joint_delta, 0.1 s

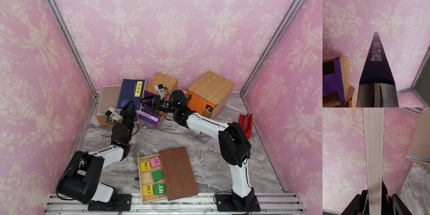R joints 39 120 92 30 -41 75, 395 156 293, 19 98 2, 29 -4 -96, 45. L joints -17 83 30 71 -11 -87, 401 213 292, 95 -9 29, -29 3 96, 11. Camera -122 61 885, 63 0 -77, 0 -100 0

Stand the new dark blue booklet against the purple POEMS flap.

R509517522495512503501 L498501504506498500489
